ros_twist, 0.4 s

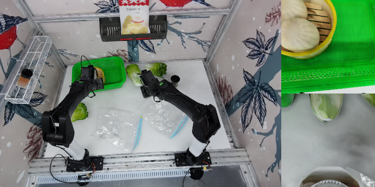R 378 -69 169, 55 15 -82, 32 -95 4, 48. L 454 246 149, 63 -4 -78, 5 -99 9, 58. Camera -141 -18 969, 53 -1 -85, -4 -100 -2

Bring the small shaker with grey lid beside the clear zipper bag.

right_twist: {linear: {x: 0.052, y: 0.108, z: -0.062}, angular: {x: 0.00, y: -0.01, z: 0.66}}
right_gripper: {position: 0.004}
left_twist: {linear: {x: 0.000, y: -0.002, z: 0.003}, angular: {x: -0.01, y: -0.01, z: -0.01}}
left_gripper: {position: 0.058}
